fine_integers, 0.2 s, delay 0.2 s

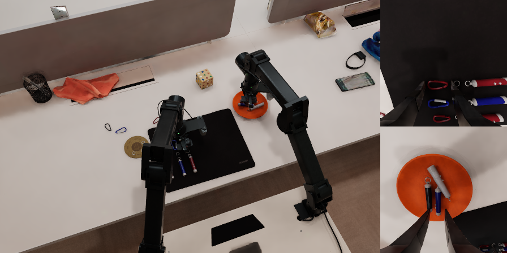R 485 -244 47, -1 0 -100, -92 39 1, 24. L 401 57 19, -4 -25 -97, -100 7 2, 50. Camera -238 265 1246, 49 -17 -86, -33 -94 0
48524,-24380,4681,17284,-26087,-75,2441,40096,5693,1889,20012,-21498,2320,5025

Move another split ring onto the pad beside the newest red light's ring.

48507,-24365,4683,17275,-26073,-90,2534,40390,8246,3798,22882,-18676,1484,4828
